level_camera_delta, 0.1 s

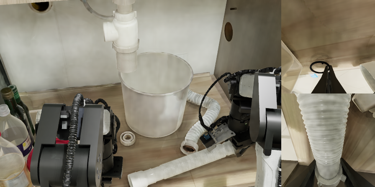R 283 730 595, 6 100 -1, -36 3 93, 55. L -99 746 470, 0 100 -6, 100 0 -3, 4. Camera 772, 0 65 76, 100 0 0

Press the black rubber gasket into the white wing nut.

R472451490501510504459 L493429504506500497496
